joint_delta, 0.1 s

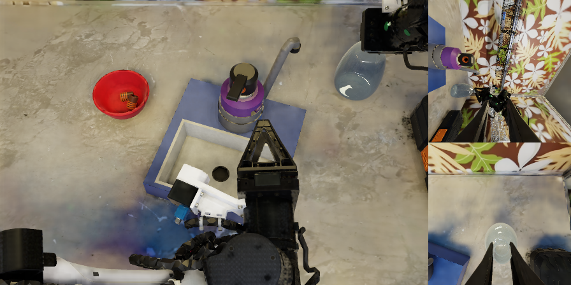R joints 2 113 97 -41 1 3, 510 -284 144, 54 0 -84, 0 -100 -1, 24. L joints -77 109 59 71 -77 -77, 257 -63 251, 100 0 8, -7 12 99, 30. Camera 4 0 696, 48 0 -88, 0 -100 0

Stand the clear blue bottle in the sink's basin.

R516464527456520510494 L504452456438505513501
